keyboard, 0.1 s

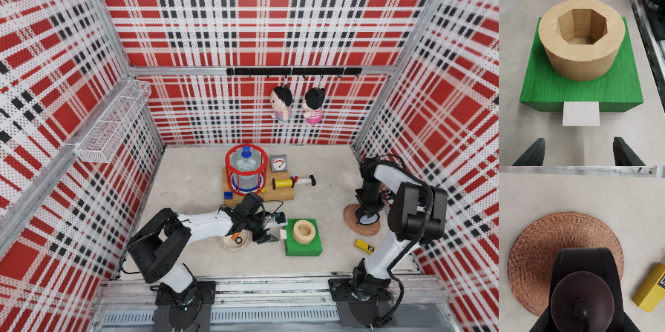R 499 761 420, 25 95 -18, 0 -19 -98, 44. L 104 759 327, 76 65 1, 0 0 -100, 60. Camera 837, 0 75 66, 100 -1 0

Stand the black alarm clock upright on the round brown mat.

R> r1 s3 k1 x7 L> a2 r1 w2 x1
